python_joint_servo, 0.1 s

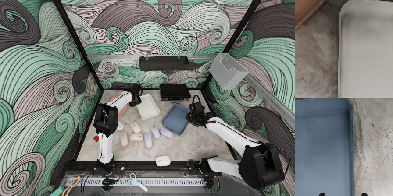R joints 15 77 48 -37 15 51, 301 -276 115, 45 -15 -88, -62 -76 -19, 36. L joints -19 121 99 -48 -7 -44, 465 161 102, 37 -1 -93, 40 -90 17, 37. Camera -60 56 796, 65 0 -76, 0 -100 0
right.servo_j([0.253, 1.349, 0.841, -0.646, 0.254, 0.892])
right.gripper.move(0.036)
left.servo_j([-0.334, 2.104, 1.720, -0.836, -0.115, -0.769])
left.gripper.move(0.037)

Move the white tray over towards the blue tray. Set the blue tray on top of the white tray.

right.servo_j([0.223, 1.421, 0.752, -0.493, 0.211, 0.850])
left.servo_j([-0.304, 2.178, 1.742, -0.810, -0.028, -0.731])
left.gripper.move(0.036)
